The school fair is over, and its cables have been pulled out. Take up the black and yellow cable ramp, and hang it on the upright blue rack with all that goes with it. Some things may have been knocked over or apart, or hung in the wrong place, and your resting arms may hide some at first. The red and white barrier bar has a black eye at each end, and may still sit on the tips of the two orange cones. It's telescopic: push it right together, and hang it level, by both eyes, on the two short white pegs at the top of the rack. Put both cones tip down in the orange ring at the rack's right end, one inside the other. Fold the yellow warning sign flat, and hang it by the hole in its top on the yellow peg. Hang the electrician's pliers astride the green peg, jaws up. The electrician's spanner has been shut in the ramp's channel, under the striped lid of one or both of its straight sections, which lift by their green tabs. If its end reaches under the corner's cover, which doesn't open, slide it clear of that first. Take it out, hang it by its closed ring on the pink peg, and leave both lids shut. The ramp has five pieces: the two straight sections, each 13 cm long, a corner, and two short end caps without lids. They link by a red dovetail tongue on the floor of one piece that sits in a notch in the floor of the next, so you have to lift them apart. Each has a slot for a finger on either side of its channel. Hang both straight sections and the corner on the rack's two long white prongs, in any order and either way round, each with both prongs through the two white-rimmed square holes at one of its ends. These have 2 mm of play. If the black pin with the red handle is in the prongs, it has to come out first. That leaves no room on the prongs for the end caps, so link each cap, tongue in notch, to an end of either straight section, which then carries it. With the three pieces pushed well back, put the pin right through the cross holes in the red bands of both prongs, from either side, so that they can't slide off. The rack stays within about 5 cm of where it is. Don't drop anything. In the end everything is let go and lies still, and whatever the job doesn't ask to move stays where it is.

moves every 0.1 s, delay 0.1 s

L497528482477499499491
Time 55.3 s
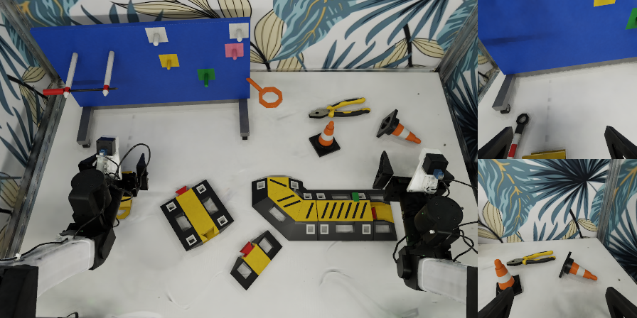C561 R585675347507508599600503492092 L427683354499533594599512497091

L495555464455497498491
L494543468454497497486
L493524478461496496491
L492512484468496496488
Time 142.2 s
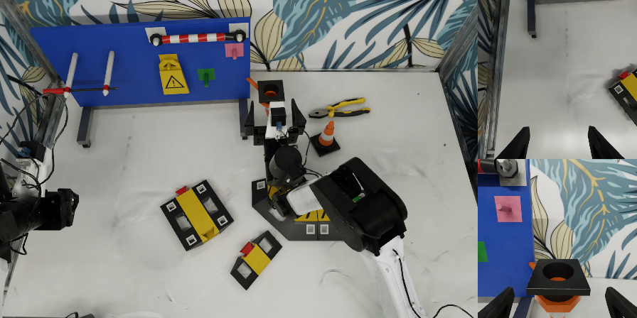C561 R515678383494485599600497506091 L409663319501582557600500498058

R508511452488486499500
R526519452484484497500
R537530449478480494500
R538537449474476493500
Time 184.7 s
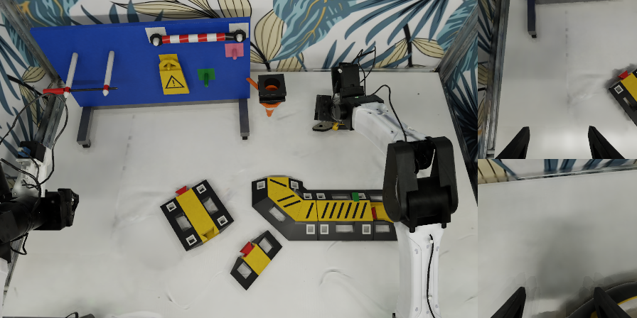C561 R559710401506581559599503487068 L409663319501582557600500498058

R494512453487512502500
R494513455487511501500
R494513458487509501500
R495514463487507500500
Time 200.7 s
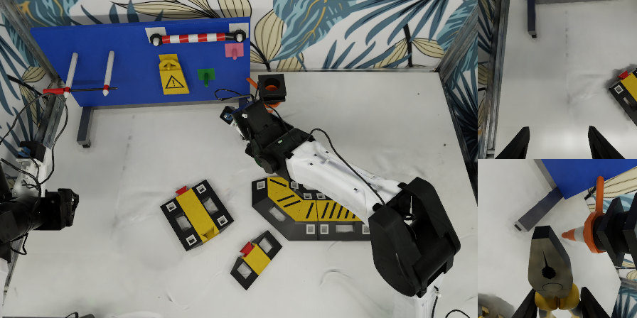C561 R509682370505566575562439550041 L409663319501582557600500498058

R446427515536522558490
R447430513532520560490
R447435512530519561490
R447445511525515558490
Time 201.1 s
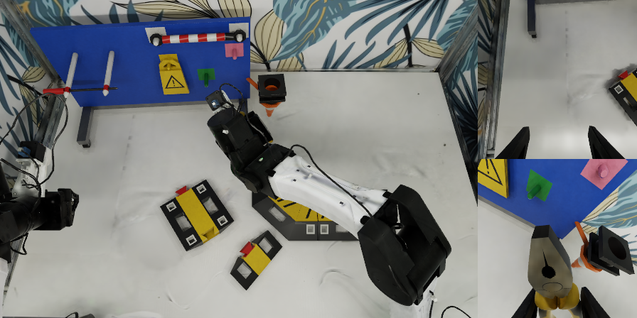C561 R493672370493547588590465525041 L409663319501582557600500498058

R446450509522511555490
R453454518519507544490
R461453528518505535490
R475454539516504527490
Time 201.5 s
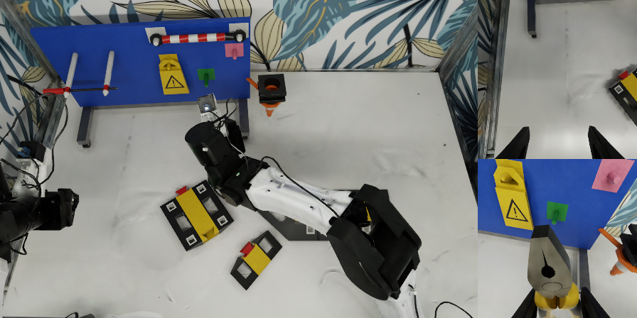C561 R479675372486539591598492518041 L409663319501582557600500498058

R484458544515504521490
R491462545514503518490
R494464544513503516490
R493463539513502515490
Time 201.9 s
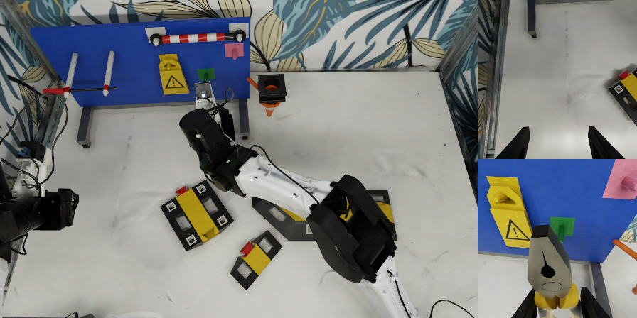C561 R477677384487536593599499514041 L409663319501582557600500498058

R491460535514502515490
R490457524513501514490
R491458515513500512490
R492458508512500511490
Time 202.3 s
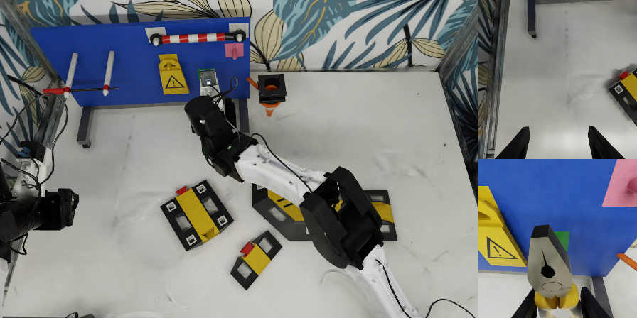C561 R478677391488534593599501512041 L409663319501582557600500498058

R491458507512500511490
R491458507512500511490
R491458507512500511490
R492460506511500511490
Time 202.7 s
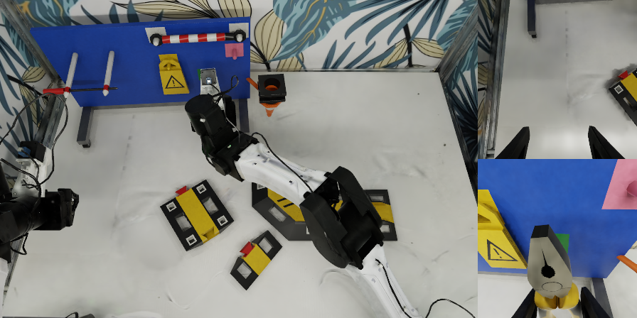C561 R477675392488532594599503512041 L409663319501582557600500498058

R493467505510500510490
R495474503509500508490
R496479502507500507490
R497484501505500505490
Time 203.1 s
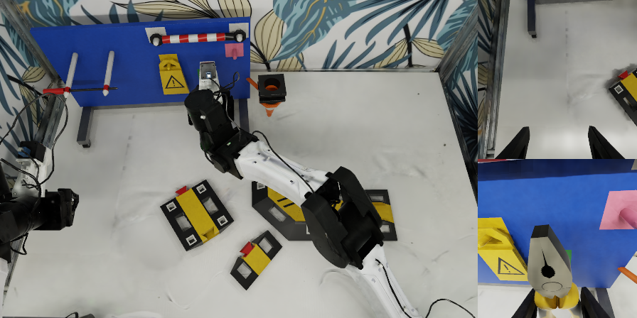C561 R476670393486526596599507512041 L409663319501582557600500498058

R498488500504500503490
R499492500502500502490
R500495500
R501497500
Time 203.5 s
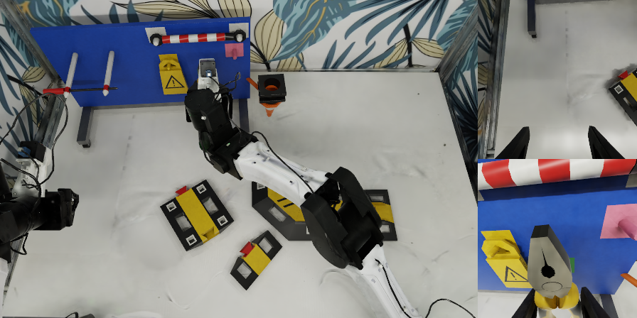C561 R475668393485523596599510513041 L409663319501582557600500498058

R501498500
R501498500
R501498500
R501498500
R501498500
R501498500
R501498500
R501498500
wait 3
R500500502
R499501505
R498502507
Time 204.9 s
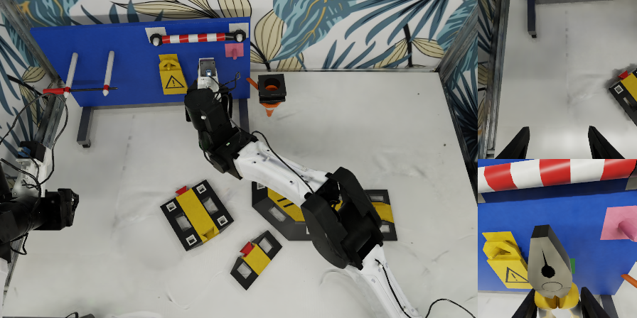C561 R475666394485522596599510513041 L409663319501582557600500498058

R498507509500499499490
R499516510
R499525510497499496490
R498530511497499496490
